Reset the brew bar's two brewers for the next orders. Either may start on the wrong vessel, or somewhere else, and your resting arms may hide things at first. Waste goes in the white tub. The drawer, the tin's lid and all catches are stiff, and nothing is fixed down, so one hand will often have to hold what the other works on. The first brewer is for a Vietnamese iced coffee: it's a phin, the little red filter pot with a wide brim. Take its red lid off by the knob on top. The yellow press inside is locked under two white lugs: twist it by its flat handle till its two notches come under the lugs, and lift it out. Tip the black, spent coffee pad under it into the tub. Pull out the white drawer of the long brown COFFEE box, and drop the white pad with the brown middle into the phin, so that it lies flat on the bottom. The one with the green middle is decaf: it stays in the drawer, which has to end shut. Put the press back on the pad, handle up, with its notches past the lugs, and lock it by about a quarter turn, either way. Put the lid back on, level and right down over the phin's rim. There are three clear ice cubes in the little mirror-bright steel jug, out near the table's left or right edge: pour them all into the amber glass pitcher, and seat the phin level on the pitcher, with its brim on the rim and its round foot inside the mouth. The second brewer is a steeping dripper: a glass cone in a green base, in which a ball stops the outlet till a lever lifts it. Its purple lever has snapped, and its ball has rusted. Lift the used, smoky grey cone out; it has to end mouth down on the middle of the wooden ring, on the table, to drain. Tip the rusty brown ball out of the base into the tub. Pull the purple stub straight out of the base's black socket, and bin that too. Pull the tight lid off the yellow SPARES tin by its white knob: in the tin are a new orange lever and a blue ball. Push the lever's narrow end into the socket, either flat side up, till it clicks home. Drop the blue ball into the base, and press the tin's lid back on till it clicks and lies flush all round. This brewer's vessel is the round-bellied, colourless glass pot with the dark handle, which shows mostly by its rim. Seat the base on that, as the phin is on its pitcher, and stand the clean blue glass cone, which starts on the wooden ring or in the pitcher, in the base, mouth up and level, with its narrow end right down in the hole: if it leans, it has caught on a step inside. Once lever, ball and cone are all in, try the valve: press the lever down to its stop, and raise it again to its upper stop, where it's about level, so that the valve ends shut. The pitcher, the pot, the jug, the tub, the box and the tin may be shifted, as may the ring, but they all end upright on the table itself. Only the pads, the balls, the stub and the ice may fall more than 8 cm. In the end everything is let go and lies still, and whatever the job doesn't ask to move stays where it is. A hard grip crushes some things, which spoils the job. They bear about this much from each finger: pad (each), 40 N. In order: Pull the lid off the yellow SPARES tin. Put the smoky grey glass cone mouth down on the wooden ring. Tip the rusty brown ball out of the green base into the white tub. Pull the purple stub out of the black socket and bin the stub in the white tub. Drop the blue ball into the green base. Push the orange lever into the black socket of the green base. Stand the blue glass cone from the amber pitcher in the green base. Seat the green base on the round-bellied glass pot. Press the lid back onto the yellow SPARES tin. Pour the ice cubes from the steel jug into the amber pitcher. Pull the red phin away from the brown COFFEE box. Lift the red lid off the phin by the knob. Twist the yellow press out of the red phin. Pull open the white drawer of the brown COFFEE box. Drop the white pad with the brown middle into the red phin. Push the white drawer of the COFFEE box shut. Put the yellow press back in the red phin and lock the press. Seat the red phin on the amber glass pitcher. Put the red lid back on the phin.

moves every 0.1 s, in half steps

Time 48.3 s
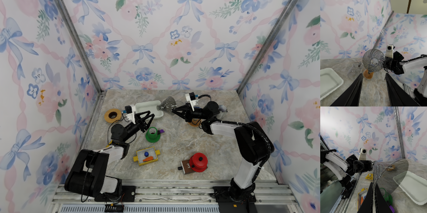C551 R520655367401490504500534594004 L493655363575479562548452426049

R500496502
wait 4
L516500512
L529496520
L529496524
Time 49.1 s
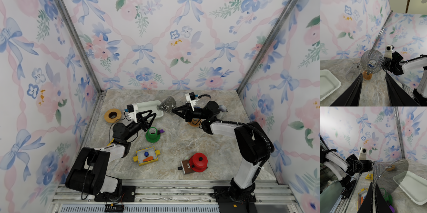C551 R520655367401490504501535594004 L496654364577478561546452425049

L523500525
L516506526496494503500
R500496500 L515506524496494503500
R500496500 L513508521496494503500
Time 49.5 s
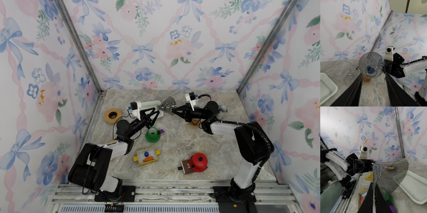C551 R520655367401490504501536593004 L500653367576478561546452425049

R500496500 L511508519496494503500
R500496500 L509508519496494503500
R500496500 L511506519496496503500
R500496498 L511506519
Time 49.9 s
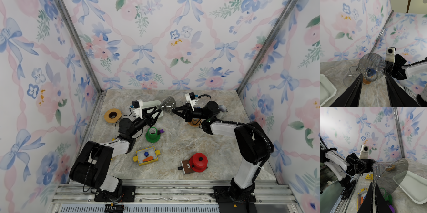C551 R520655368401490505501535594004 L502652369576478562547452426049

R500496498 L508506515
R502496498 L503508510
L499510506
L499510506
